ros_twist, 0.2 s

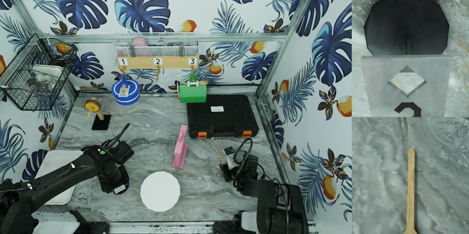R 286 -294 14, 70 28 -66, 37 -93 0, 37. L 160 175 90, -1 0 -100, 48 -88 0, 42. Camera -127 -58 898, 63 0 -78, -1 -100 0

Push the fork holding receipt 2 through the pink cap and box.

right_twist: {linear: {x: 0.000, y: 0.002, z: 0.000}, angular: {x: 0.02, y: 0.00, z: 0.02}}
right_gripper: {position: 0.019}
left_twist: {linear: {x: 0.000, y: 0.000, z: 0.000}, angular: {x: 0.00, y: 0.00, z: 0.00}}
left_gripper: {position: 0.030}
